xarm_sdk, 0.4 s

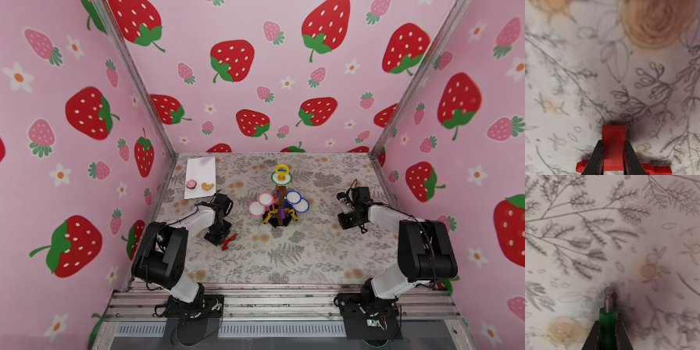R 316 -296 18, 31 8 -95, 28 -96 1, 13. L 238 239 18, 1 -1 -100, 86 -51 2, 17. Camera -118 62 886, 63 0 -78, -1 -100 -1
right.set_servo_cartesian([315.8, -295.8, 17.6, 179.2, -18.4, 16.4])
right.set_gripper_position(112)
left.set_servo_cartesian([238.4, 238.7, 18.3, 179.1, 0.0, 59.4])
left.set_gripper_position(152)

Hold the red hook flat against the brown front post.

right.set_servo_cartesian([318.6, -295.9, 16.6, 179.1, -18.8, 17.1])
right.set_gripper_position(0)
left.set_servo_cartesian([235.4, 239.3, 14.2, 179.4, -0.1, 59.4])
left.set_gripper_position(0)
